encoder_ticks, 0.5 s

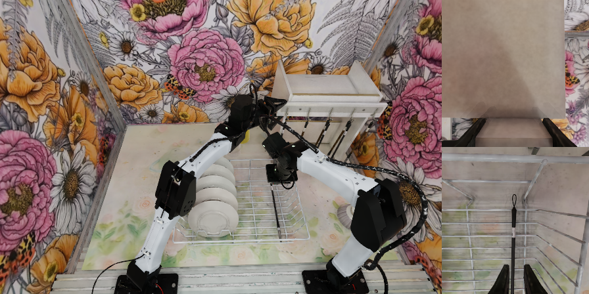R joints 29 97 79 -60 8 27, 322 -154 128, 25 -3 -97, 1 -100 3, 17. L joints -38 133 125 8 27 -90, 492 -166 333, 44 -90 -1, 1 -1 100, 59. Camera -137 63 868, 65 -1 -76, -2 -100 -1
2379,3152,2952,1363,2140,2357,17,1620,3567,3473,2136,2354,1020,59

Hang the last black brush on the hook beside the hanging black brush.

2399,3222,2950,1356,2147,2410,17,1620,3567,3473,2136,2354,1020,47
